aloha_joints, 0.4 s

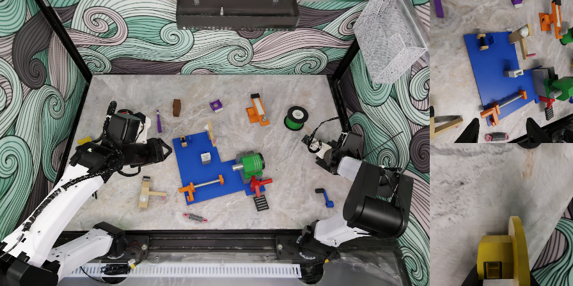R joints -22 92 36 3 -3 -75, 337 -430 32, 58 -17 -79, 62 -53 57, 34. L joints -21 63 55 -47 15 -34, 251 155 201, 43 -45 -78, 0 -87 50, 51. Camera -90 0 890, 48 -1 -88, 0 -100 1
[-0.365, 1.106, 0.965, -0.813, 0.264, -0.591, 0.54, -0.379, 1.608, 0.620, 0.053, -0.049, -1.307, 0.37]

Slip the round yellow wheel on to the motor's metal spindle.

[-0.378, 1.149, 0.959, -0.657, 0.307, -0.682, 0.54, -0.377, 1.573, 0.642, -0.029, -0.048, -1.308, 0.00]
